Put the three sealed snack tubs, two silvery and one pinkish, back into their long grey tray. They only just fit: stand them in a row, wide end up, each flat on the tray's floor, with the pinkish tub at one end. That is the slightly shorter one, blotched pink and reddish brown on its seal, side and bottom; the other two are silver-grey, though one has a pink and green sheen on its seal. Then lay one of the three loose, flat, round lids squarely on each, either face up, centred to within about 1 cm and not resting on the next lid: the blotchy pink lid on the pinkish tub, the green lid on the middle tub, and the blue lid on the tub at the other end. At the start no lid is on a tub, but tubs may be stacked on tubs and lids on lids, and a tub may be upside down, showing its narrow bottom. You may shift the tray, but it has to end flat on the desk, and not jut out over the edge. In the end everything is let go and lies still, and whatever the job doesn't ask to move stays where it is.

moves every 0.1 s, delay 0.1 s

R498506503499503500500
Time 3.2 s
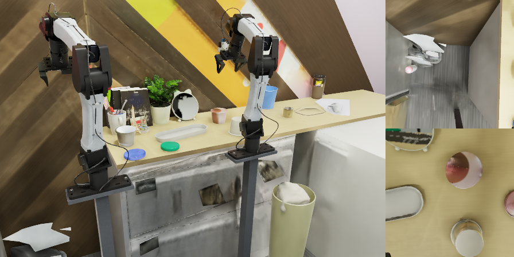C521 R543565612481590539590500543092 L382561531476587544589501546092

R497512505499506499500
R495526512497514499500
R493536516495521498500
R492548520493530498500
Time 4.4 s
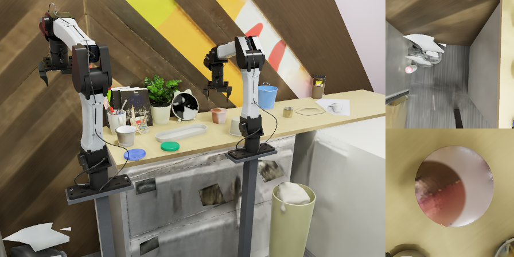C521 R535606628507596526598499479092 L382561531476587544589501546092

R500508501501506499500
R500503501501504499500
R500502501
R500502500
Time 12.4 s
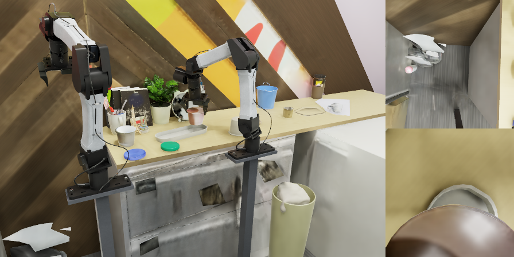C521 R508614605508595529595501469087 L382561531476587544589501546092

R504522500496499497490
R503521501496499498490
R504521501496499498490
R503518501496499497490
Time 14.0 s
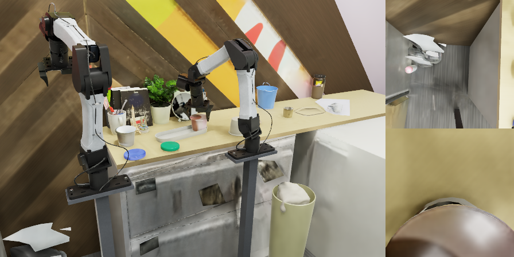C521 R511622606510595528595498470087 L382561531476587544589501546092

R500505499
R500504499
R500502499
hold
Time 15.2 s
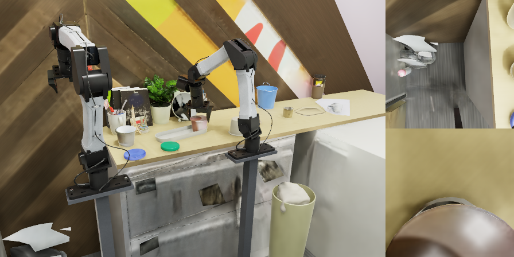C521 R511623606510596526596498471091 L390570536483587546594501534092

R493489495501499501500 L556543519501522500500
R491479493502499502500 L556545519501522499500
R488469488503499503500 L556545519501522499500
R484460487505500505500 L556545519501522499500
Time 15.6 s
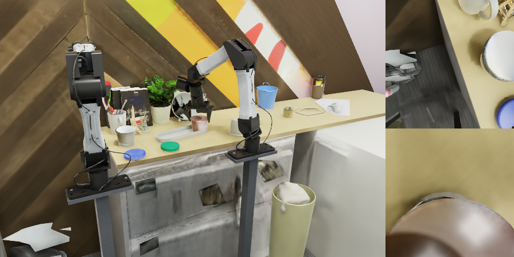C521 R512623604512596524596495472091 L409586544496587549600501507092

R488442488506500506500 L551543516501520499500
R494428492507500506500 L546542514500518498500
R522433498511492505500 L530539508498511498500
R549444501514484503500 L518534503498506498500
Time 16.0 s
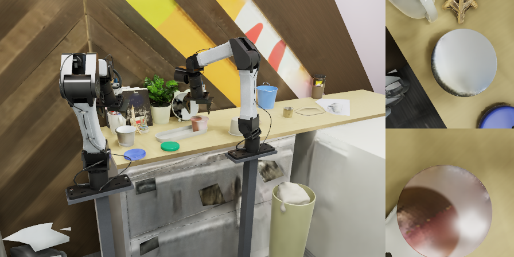C521 R511608599511596525597495474091 L424600550507586551599501484092

R568457498515477499500 L508520500499503499500
R573466498515474496500 L505509499
R556476497512475495500 L504502500
R540481498509477495500 L504500501
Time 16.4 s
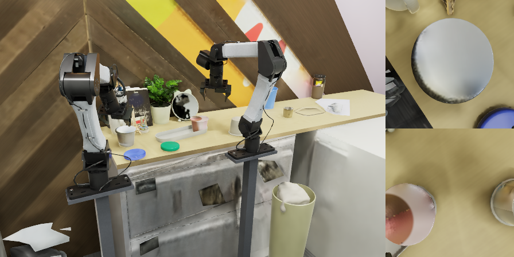C521 R532594598502592540599502489091 L426607550509587549598501482092

R519491498504483496500 L504500501
R506497497501488497500 L505500501
R499499497500492499500 L504500501
R498499498500495500500 L503501500
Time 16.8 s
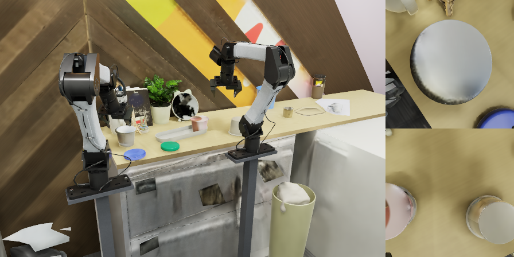C521 R540591599500589545600498504091 L427607551509586549598501481092

R499499498
R499498498
R499498498
R500498499
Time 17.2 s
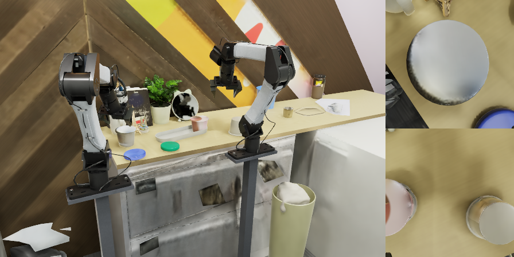C521 R539591598499589545600498507091 L428607551510586549598500480092

hold
hold
hold
hold
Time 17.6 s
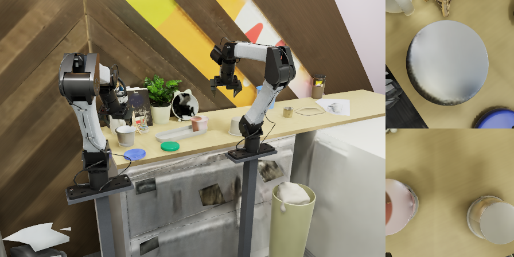C521 R539591598498589545600499508091 L428607551510586549598500480092

L500497509501500500500
L501495518502500500500
L501509515
L500518511502499500500
L500521502
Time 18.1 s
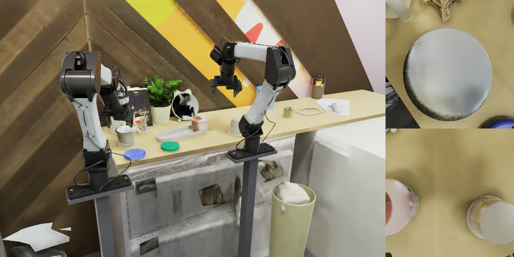C521 R539591598498589545600499507091 L428610555510586551598500480092

L500529495496499500500
L499527497
L500522505
L501517510
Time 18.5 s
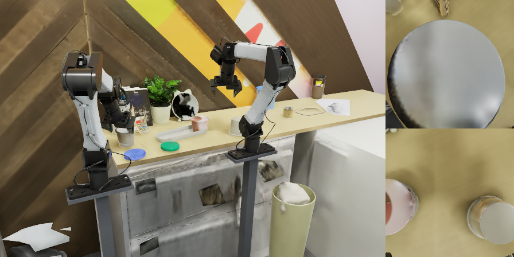C521 R539591598498589545600499507091 L428618555511586550598500479092

L502506517
L501498518501498500500
L500488523504498500500
L499482525506497501500
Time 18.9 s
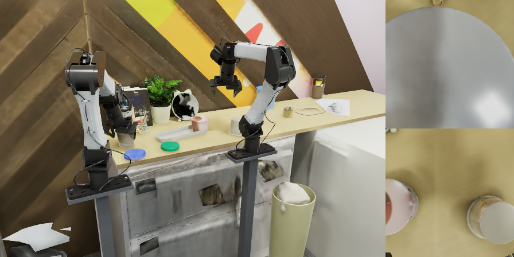C521 R539591598498589545600499507091 L430624557511588546598499478092

L499483522505497501500
L499488519504497501500
L499490519503498500500
L499492518502498500500
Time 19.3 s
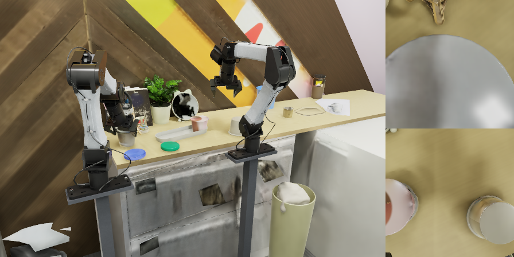C521 R539591598498589545600499507091 L430623561511587548598499478092

L500493518502498500500
L500492517503498500500
L500491515503498500500
L499489513503498500500
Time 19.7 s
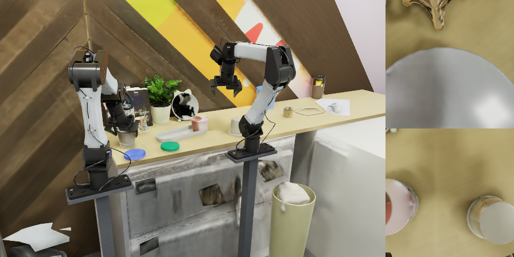C521 R539591598498589545600499507091 L431625563511588547598499478092

L499488512503498500500
L499488511503498500500
L499489511503498500500
L499489510503498500500
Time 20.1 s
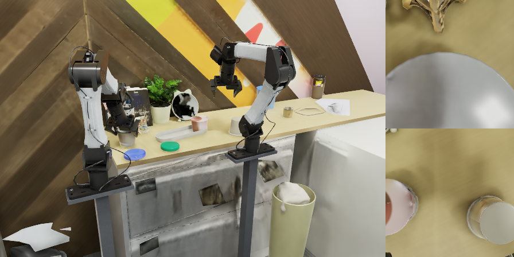C521 R539591598498589545600499507091 L431624564511587547598499478092

L498492507502498501500
L498496504
L498498501
hold
